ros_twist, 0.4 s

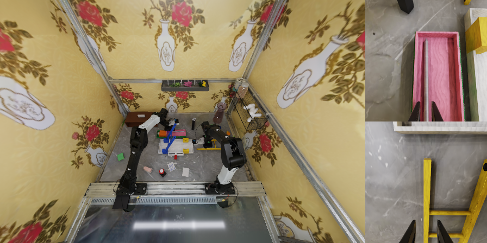R 298 -241 70, 0 0 -100, 100 0 0, 27. L 473 36 69, 2 -58 -81, -100 -4 0, 14. Camera -134 -53 893, 65 0 -76, 0 -100 -1

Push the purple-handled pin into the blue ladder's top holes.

right_twist: {linear: {x: 0.014, y: 0.003, z: -0.038}, angular: {x: 0.02, y: -0.06, z: 0.00}}
right_gripper: {position: 0.026}
left_twist: {linear: {x: 0.009, y: 0.011, z: -0.019}, angular: {x: -0.02, y: -0.02, z: 0.02}}
left_gripper: {position: 0.014}
